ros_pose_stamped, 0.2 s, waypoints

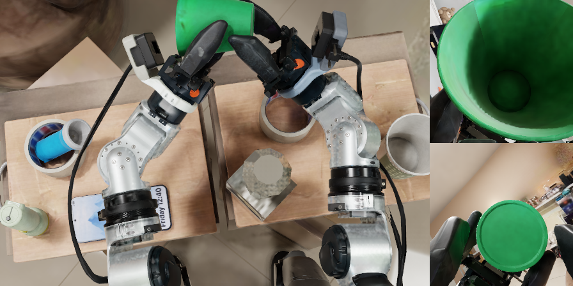R 434 -43 324, 58 62 53, 78 -26 -57, 75. L 435 -23 319, 60 -67 43, -40 21 89, 68. Camera 150 31 920, 24 -4 -97, -15 -99 0
right_pose: {position: {x: 0.4341, y: -0.0432, z: 0.3244}, orientation: {x: -0.486, y: -0.021, z: -0.626, w: 0.609}}
right_gripper: {position: 0.0746}
left_pose: {position: {x: 0.4347, y: -0.0229, z: 0.3195}, orientation: {x: 0.512, y: 0.152, z: 0.364, w: 0.763}}
left_gripper: {position: 0.0677}

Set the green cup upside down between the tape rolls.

right_pose: {position: {x: 0.4339, y: -0.0439, z: 0.3255}, orientation: {x: -0.486, y: -0.020, z: -0.627, w: 0.609}}
right_gripper: {position: 0.0334}
left_pose: {position: {x: 0.4348, y: -0.0229, z: 0.3196}, orientation: {x: 0.514, y: 0.150, z: 0.363, w: 0.762}}
left_gripper: {position: 0.0270}
